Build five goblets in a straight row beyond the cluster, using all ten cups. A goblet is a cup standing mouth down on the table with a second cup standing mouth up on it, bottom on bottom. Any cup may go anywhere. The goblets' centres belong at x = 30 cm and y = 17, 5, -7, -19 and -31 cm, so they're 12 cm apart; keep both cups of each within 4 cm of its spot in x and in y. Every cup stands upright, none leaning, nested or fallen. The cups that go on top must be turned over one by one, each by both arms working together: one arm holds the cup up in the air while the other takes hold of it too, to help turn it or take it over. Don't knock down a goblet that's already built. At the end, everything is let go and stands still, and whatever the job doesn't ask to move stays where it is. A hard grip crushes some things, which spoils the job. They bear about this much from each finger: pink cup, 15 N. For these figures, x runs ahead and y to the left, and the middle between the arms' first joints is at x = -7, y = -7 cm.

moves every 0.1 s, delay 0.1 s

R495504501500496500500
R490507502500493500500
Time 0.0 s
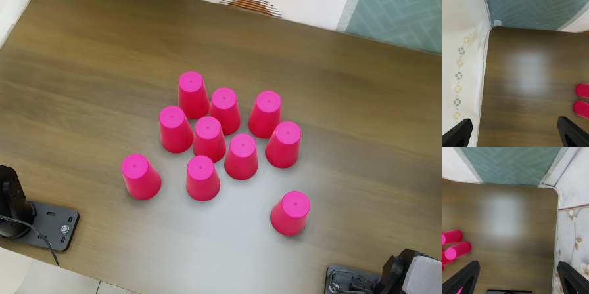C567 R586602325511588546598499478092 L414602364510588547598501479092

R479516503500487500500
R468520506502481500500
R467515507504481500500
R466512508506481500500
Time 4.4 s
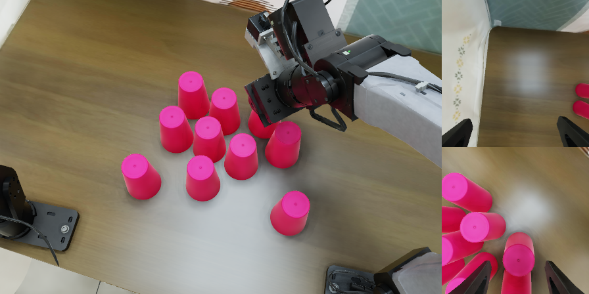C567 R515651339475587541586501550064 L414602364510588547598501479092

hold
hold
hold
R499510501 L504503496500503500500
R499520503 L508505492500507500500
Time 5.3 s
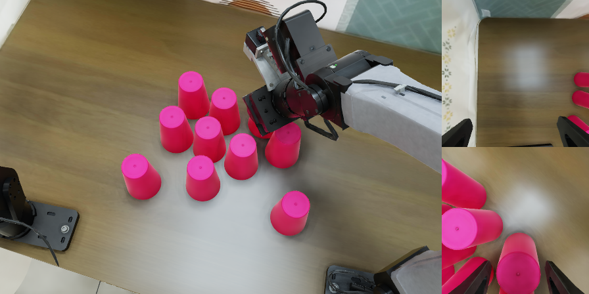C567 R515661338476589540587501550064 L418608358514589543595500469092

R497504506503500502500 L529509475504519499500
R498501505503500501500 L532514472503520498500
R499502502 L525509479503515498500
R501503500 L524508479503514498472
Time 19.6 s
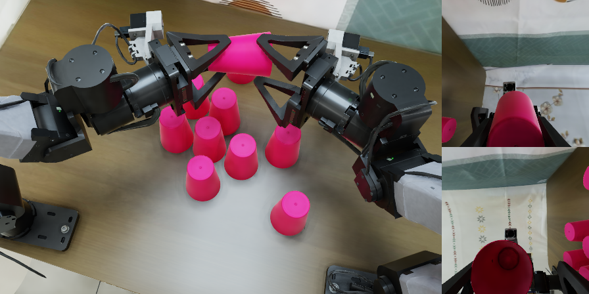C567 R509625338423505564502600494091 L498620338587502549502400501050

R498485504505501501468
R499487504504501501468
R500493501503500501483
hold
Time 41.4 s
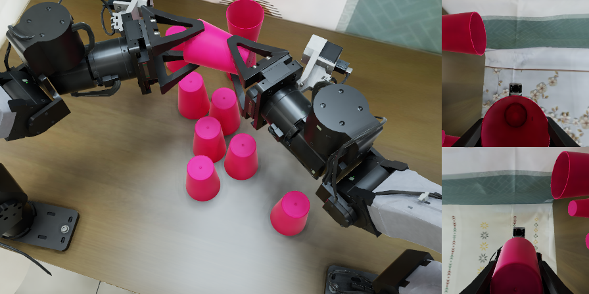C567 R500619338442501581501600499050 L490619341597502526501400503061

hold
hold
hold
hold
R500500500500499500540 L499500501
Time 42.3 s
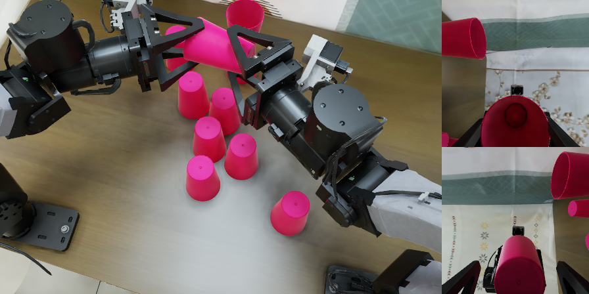C567 R500619338442501581501600499091 L489619343596503528503400499061

R528504485502493488500 L480502514509505517500
R525509484503490482500 L487503505511508521500
R514517483503486477500 L490507500511509523500
R501530484501484472472 L493512498511509525500
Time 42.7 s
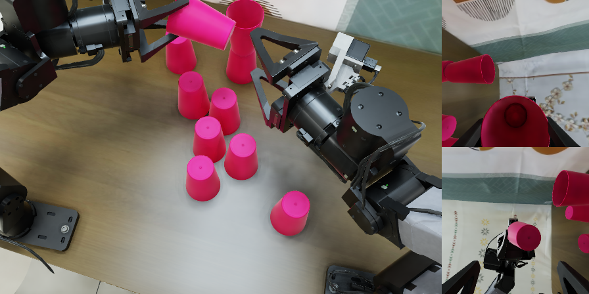C567 R508617334439502579508600504091 L484617352594514530519403487061

R496534486501483471472 L492515498510508525500
R495528487503483471485 L491517500510507526500
R496518489506483473500 L490520502509505527500
R496512491508483474500 L489522505509504527500
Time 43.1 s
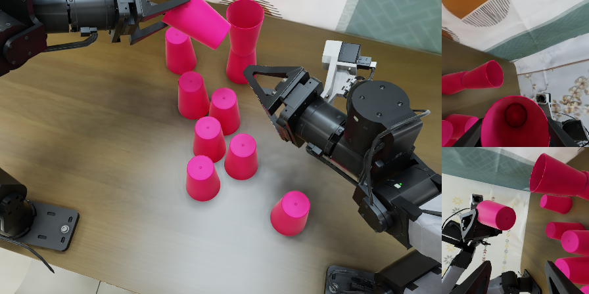C567 R507628330430521569534594506064 L483616354591530527538413469061

R497511492508484474500 L488522507509503527500
R497514492507484474500 L487521508510502527500
R498517492506484473500 L487520508510501527500
R498519492505484473500 L487518507510501527500
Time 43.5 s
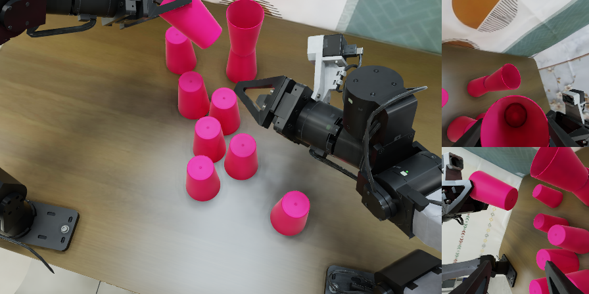C567 R505631327427534560553583518064 L481618358583547530556430455061

R499519492505484473500 L488517507511502527500
R499518492506484473500 L489516506511502527500
R498518490506484473500 L489516506511502527500
R499518490506484473500 L489519511511501527500
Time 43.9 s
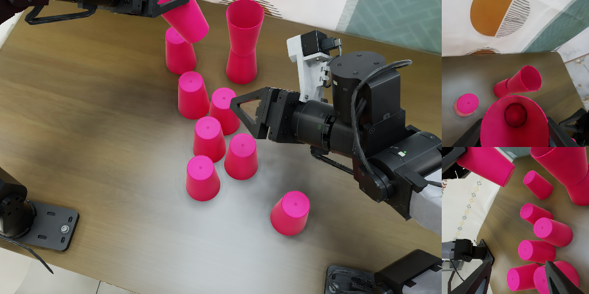C567 R505637325429549551568567530064 L479619362571560537569453444061

R501519492506485473500 L489522516511501526500
R503518494506487474500 L491527520511500525500
R504515495505489476500 L493528521509500521500
R504512497505491480500 L495524519508500518500
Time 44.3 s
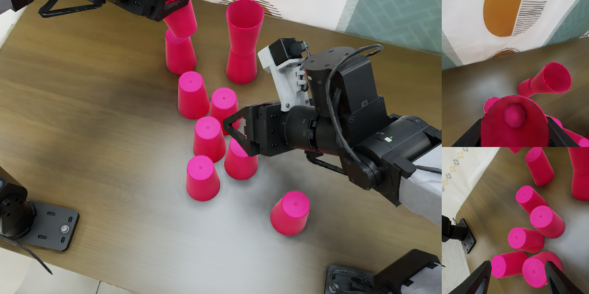C567 R503641322434562543575551543064 L478624367558569543575477438061

R505508500504494484500 L496516514506500512500
R505509499504493483500 L499509512506500509500
R504510499504492482500 L501506511506499506500
R503509499504492482500 L503506510505499505500
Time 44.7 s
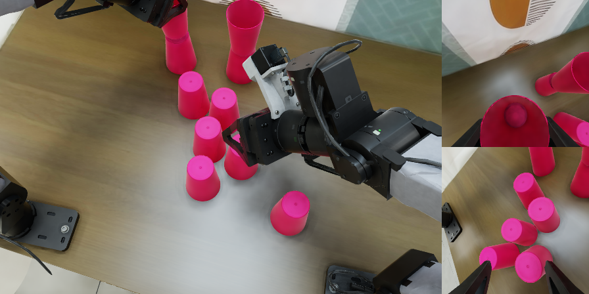C567 R503646320441571539578536552064 L476631372546575548576495435061

R504509499504492482500 L503503508503499502500
R505508499505492481500 L502501505
R505507500505492481500 L503498503
R505507500505491479500 L503497503501498498500
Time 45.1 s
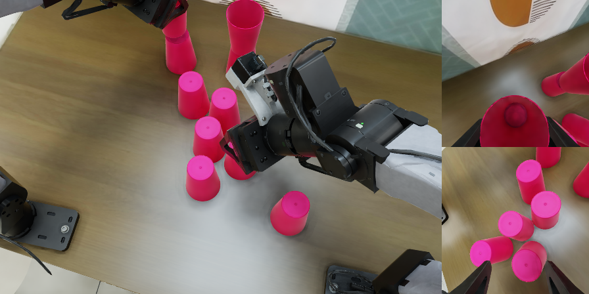C567 R502648319448577536577524559064 L476633374543576549575500434061

R506507500505490477500 L502498502501497498500
R507506501504492480500 L503498502501497498500
R509504501503494484500 L503499501500498498500
R510503502502498489500 L502500500499498498500
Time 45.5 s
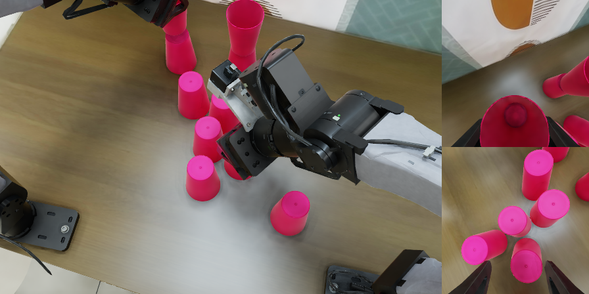C567 R501650318459584534573508568064 L476632374543575551575502434061

R508501502501499492500 L501500500499498498500
R506500502501500494500
R504499502501500495500
R504499502501500496500
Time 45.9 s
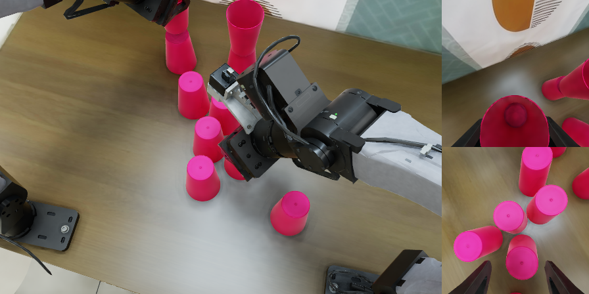C567 R502651318462586535572504569064 L477632375543574551576501435061

R503499502500500497500 L500502499
R503500501 L500502499
L499502499
L499502499
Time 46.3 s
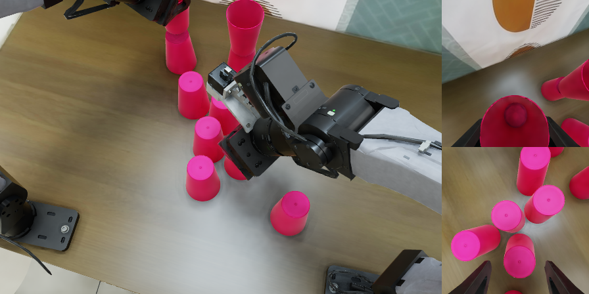C567 R503651319465587535572501570064 L477632375543574551576500435061

L499502499
L499502499
L499502499
L499502499
L499502499
hold
L499502499
L499502499
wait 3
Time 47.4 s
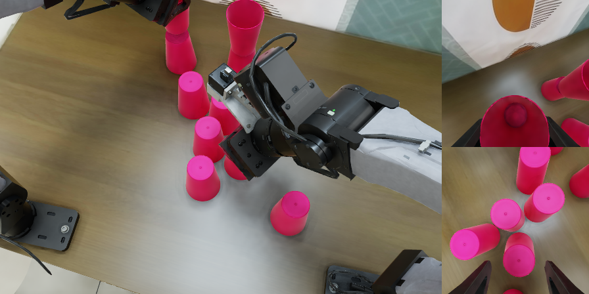C567 R503651318465587535572501570064 L477632374543574551576500435061

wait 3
R498509502 L500503500499500501500
R498518503 L501505501
R498530504 L501511502497500502500
R499541502 L502517502496500503500
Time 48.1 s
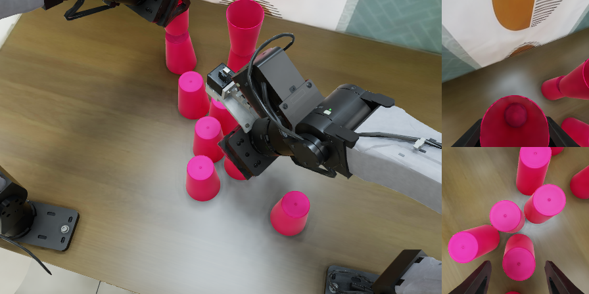C567 R503652319465587535572501570064 L477632374543574551576500435061

R501535501 L502517502496500503500
R500521503 L501512502497500502500
R498507504503500502500 L501506501
R499505503503500502500 L500504500
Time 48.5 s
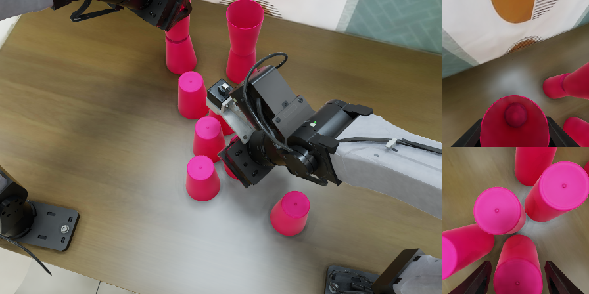C567 R503661319467588534572501570064 L477636375541577549576500435061

R501507500 L500504500499500501531
R502508499 L500504500499500501531
R503508498 L500504500499500501517
R503507498 L500504500
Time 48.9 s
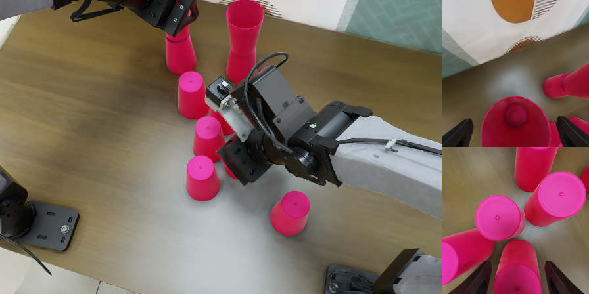C567 R502662320465587535572501570064 L477636375541577549576500435091

R501504499 L500503500
hold
L497498496499501500500
L493495491
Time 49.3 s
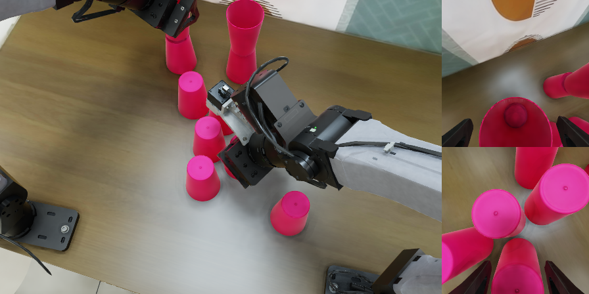C567 R503663319465587535572501570064 L477637375541577548576500435091

R501500499499500499484 L486493479499507502500
R501500499499500499484 L478490466498512503500
R501501499499500499492 L477486464498513503500
L478489460497518503500
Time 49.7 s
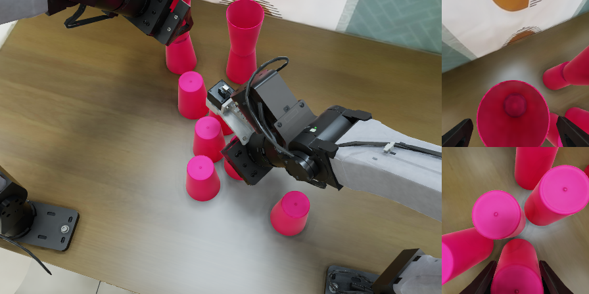C567 R502663320465587535572501570050 L474637370541579546573502432091

R501500499 L477499457496522504500
L480507462495519504500
R503492498 L488515464494522505473
R505483498 L496520467494525504473
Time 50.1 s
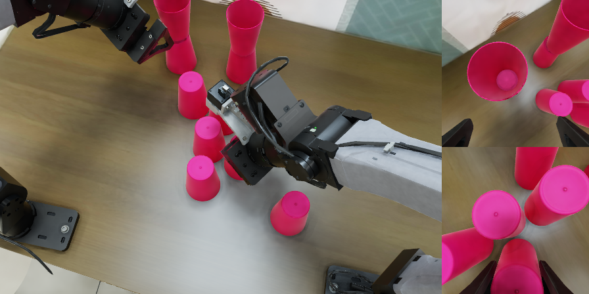C567 R502663320465587535572501570050 L469636362544581539563503422091

R511471500500503500500 L507525468494526505485
R516458504501506501500 L516527470494526505500
R516452506503507502500 L521524475494523504500
R521456513503511502500 L525522477494521503500
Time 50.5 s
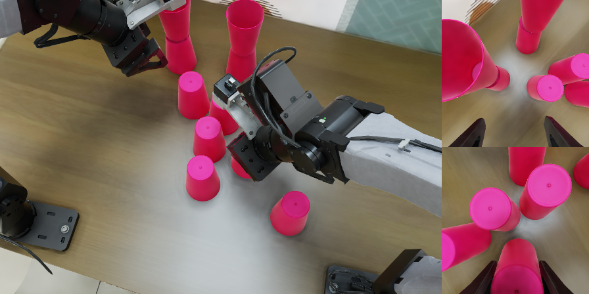C567 R506657320467588535574500568050 L470644355547585525543503410064

R528465517501514501500 L526516481495519502500
R534471521501518501500 L528511484497517500500
R533476527502518501500 L526503489498513498500
R530481530503516502500 L523494495500509496500
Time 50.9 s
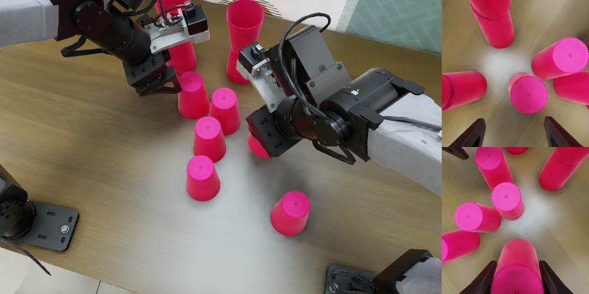C567 R513650325471588539581500559050 L476653350544589513529500404064

R529485534503516502500 L521489498501506495500
R521489528502512502500 L517489499501505495500
R516496530502511501500 L514490499500504496500
R515500534503511502500 L511490499500503496500
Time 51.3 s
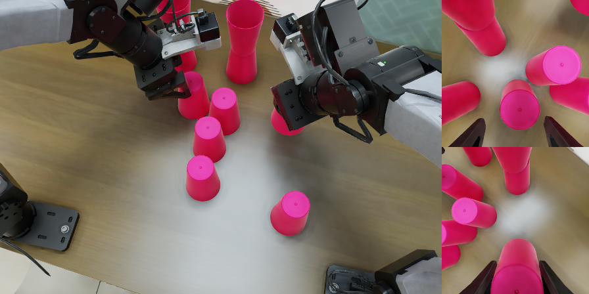C567 R524648335479587544590500544050 L480654348544589510523500403064

R517501542504512502500 L510489499500503496500
R513497539506511503500 L509489499500503496500
R508497542507510503500 L508489499499503496500
R505498542508509503500 L508489499499503496500
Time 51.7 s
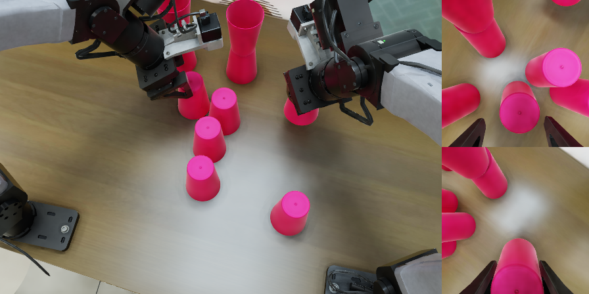C567 R530653342484589542594500535050 L481654348545589510523500403064

R506501543508509503500 L507491498499502497500
R506500539508509503500 L503496497
R504497534508507503500 L500500496
R501494532508505503500 L499501497
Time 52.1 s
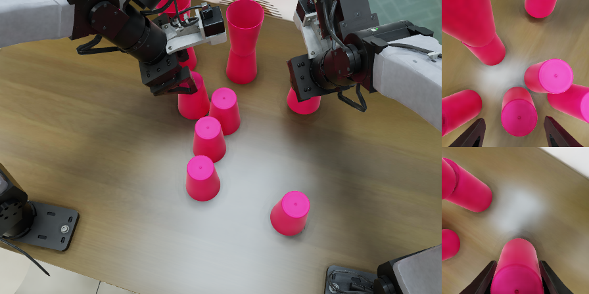C567 R533658351487589544596500529050 L483652349548587510521499402064

R500494529508504503500 L499501497
R499493526507503503500 L498501498
R499493523507502503500 L498501498
R498492522506502503500 L498501499
